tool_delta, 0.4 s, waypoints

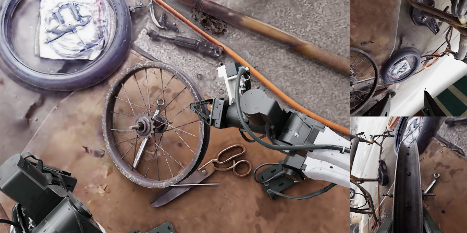R 55 1034 261, -82 47 33, 56 79 25, 31. L -261 856 90, -43 80 41, -81 -55 21, 43. Camera 1231, 0 97 22, 100 0 0

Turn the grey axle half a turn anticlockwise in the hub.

R497511502511506524469 L500500500500500500501
